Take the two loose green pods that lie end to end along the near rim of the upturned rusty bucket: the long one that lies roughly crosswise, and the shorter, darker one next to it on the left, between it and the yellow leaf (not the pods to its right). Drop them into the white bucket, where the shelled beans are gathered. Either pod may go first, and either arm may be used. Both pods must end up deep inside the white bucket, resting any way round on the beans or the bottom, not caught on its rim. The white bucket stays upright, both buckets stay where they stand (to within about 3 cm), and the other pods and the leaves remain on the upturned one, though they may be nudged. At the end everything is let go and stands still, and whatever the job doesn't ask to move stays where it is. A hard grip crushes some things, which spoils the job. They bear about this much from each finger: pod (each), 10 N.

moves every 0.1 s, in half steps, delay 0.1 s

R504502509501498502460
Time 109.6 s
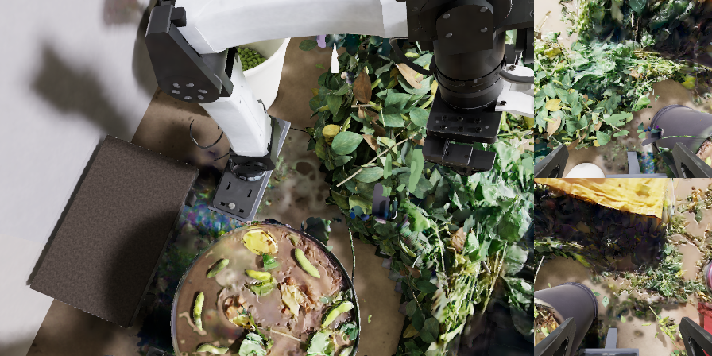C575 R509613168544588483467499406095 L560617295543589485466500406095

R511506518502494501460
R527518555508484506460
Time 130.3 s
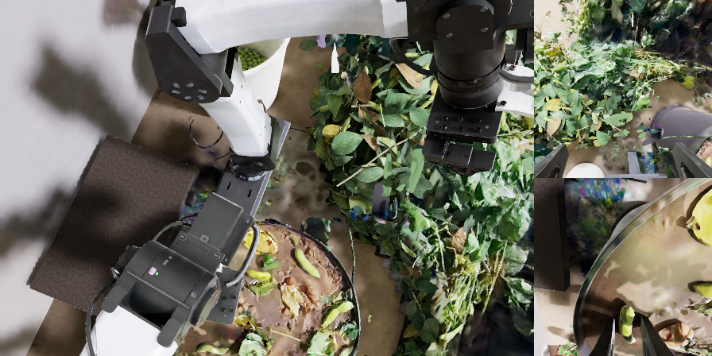C575 R477657251499600499598501480025 L560617295543589485466500406095

R500500500498500501484
R499498498498500501491
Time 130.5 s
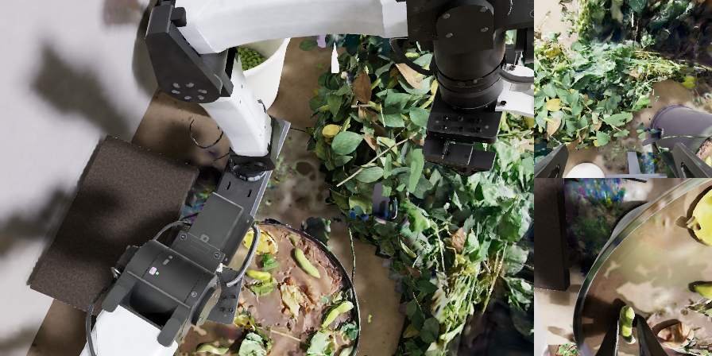C575 R477657251499600499598501480015 L560617295543589485466500406095

R502498499
hold
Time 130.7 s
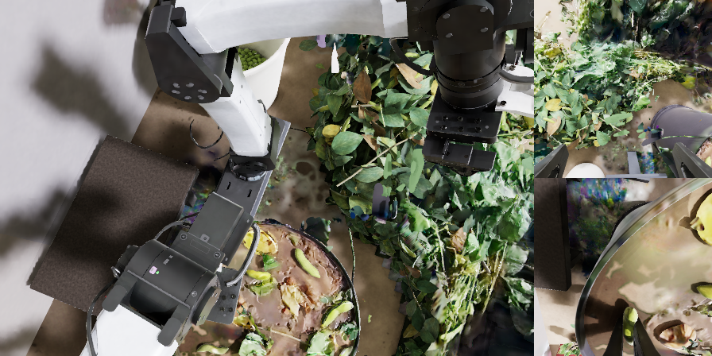C575 R476657251498600500598502480011 L560617295543589485466500406095

hold
R502490499
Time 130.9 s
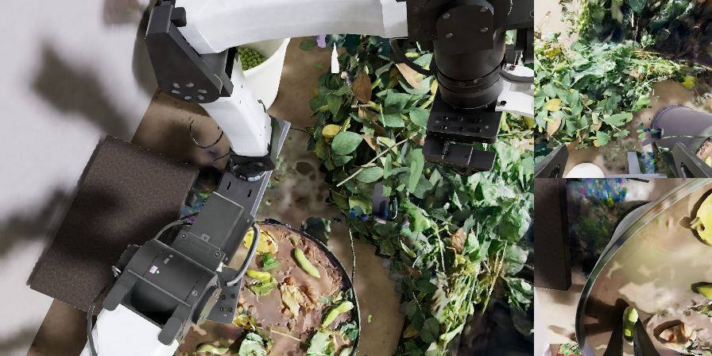C575 R476657251498600499598502480011 L560617295543589485466500406095

R502482499
R502456499
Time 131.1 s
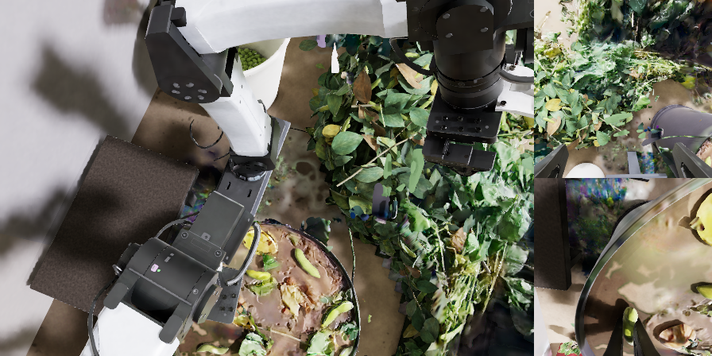C575 R477657251498600498598501480011 L560617295543589485466500406095

R499434498
R497438497
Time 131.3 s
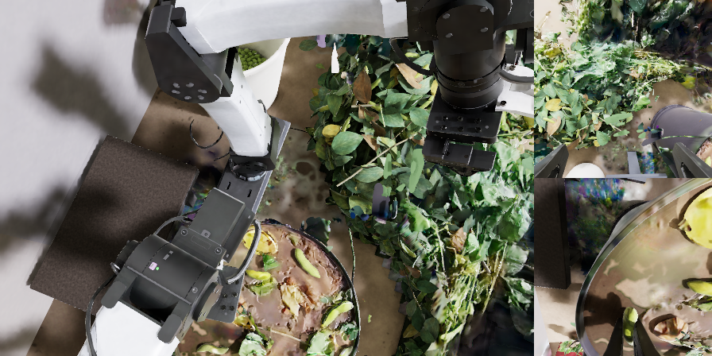C575 R477653252499600499598500480011 L560617295543589485466500406095

R494454491
R490478486
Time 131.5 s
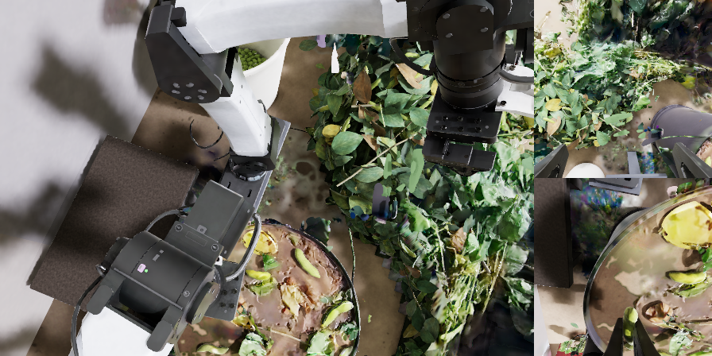C575 R478648253500600501598500480011 L560617295543589485466500406095

R493490487
R494494491
